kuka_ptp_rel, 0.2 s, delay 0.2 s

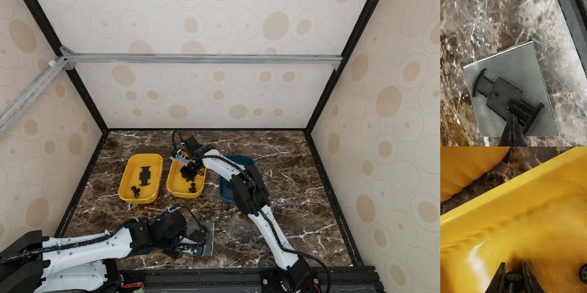R joints 38 146 125 -44 -17 -17, 434 99 19, 14 48 -86, 86 -49 -14, 20. L joints -61 70 30 -19 4 50, 127 52 45, 19 -49 -85, -89 28 -37, 0. Camera -116 -44 866, 65 -2 -76, -2 -100 2

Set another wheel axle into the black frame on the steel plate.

R: PTP_REL {A1 -0.09, A2 -8.21, A3 -2.63, A4 0.24, A5 -0.04, A6 0.80}
R: GRIP(15.5)
L: PTP_REL {A1 -0.08, A2 0.14, A3 0.08, A4 0.06, A5 -0.04, A6 -0.07}
